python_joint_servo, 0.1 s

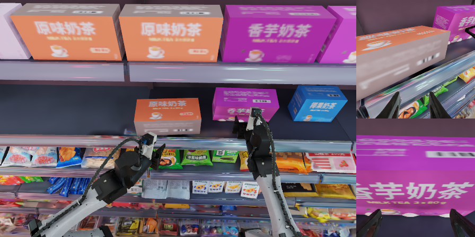R joints 5 66 75 -14 9 0, 387 -303 344, 99 -7 -9, -7 -100 2, 93. L joints -52 62 70 -16 -23 0, 268 67 327, 86 -49 -12, -50 -87 -5, 40. Camera -230 -9 1006, 68 0 -73, 0 -100 0
right.servo_j([0.085, 1.154, 1.305, -0.240, 0.154, -0.008])
right.gripper.move(0.093)
left.servo_j([-0.914, 1.081, 1.229, -0.279, -0.397, -0.001])
left.gripper.move(0.040)

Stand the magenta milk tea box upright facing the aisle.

right.servo_j([0.055, 1.234, 1.330, -0.243, 0.087, 0.008])
left.servo_j([-0.914, 1.081, 1.229, -0.278, -0.397, -0.001])
